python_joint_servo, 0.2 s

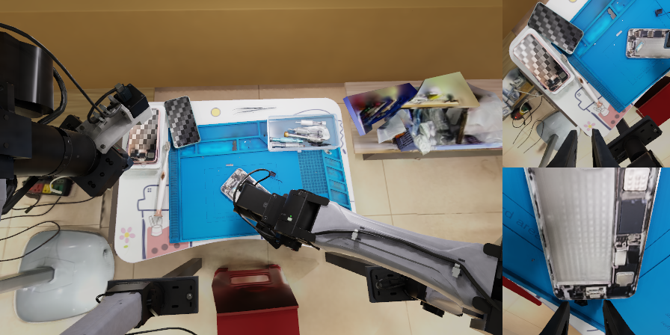R joints 64 112 78 -54 1 18, 160 14 25, 1 2 -100, 70 -71 0, 34. L joints 2 84 95 -91 10 43, 264 289 242, 16 -16 -97, -67 -74 1, 16. Camera 146 94 663, 23 -4 -97, -5 -100 3
right.servo_j([1.110, 1.949, 1.354, -0.938, 0.020, 0.323])
right.gripper.move(0.034)
left.servo_j([0.027, 1.461, 1.650, -1.584, 0.181, 0.746])
left.gripper.move(0.016)

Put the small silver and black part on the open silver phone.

right.servo_j([1.110, 1.932, 1.331, -0.936, 0.013, 0.332])
right.gripper.move(0.035)
